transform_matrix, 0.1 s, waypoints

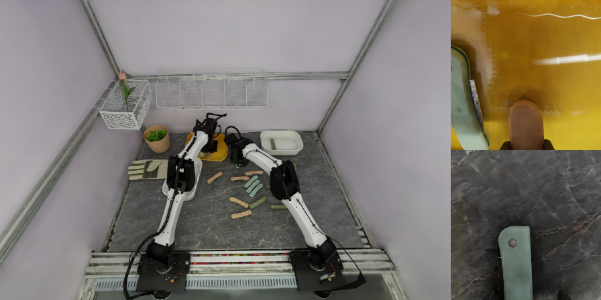R 503 -29 21, 40 -11 -91, -20 -98 3, 45. L 554 148 52, 33 0 -95, -11 -99 -4, 23. Camera -124 70 875, 64 -1 -77, -2 -100 1
right matrix: 0.892 -0.204 0.404 0.503 -0.175 -0.979 -0.108 -0.029 0.417 0.026 -0.908 0.021; gripper: 0.045
left matrix: 0.939 -0.112 0.326 0.554 -0.118 -0.993 -0.002 0.148 0.324 -0.037 -0.945 0.052; gripper: 0.023

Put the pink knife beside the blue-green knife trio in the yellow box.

right matrix: 0.889 -0.182 0.420 0.511 -0.162 -0.983 -0.084 -0.026 0.428 0.006 -0.904 0.014; gripper: 0.046
left matrix: 0.941 -0.105 0.321 0.555 -0.102 -0.994 -0.025 0.139 0.321 -0.009 -0.947 0.029; gripper: 0.000
